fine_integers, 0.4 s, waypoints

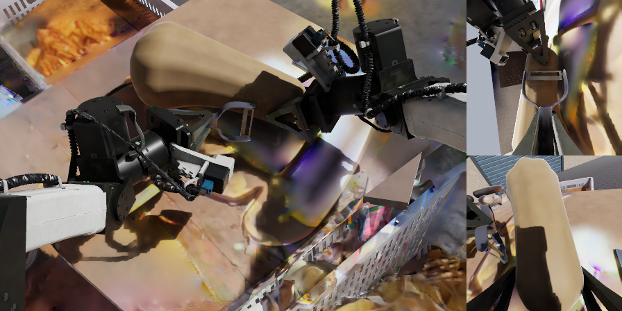R 601 -24 44, 41 83 -38, 84 -50 -20, 86. L 552 104 80, 65 -68 -32, -20 26 -95, 17. Camera 17 2 702, 60 8 -80, -6 -99 -15
60127,-2406,4350,-19425,-9307,-11347,8636,55156,10419,7950,-7990,20936,-14793,1727

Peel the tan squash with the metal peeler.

60299,-2607,4240,-19597,-9371,-11460,4652,56831,10452,8419,-8413,20090,-13296,0
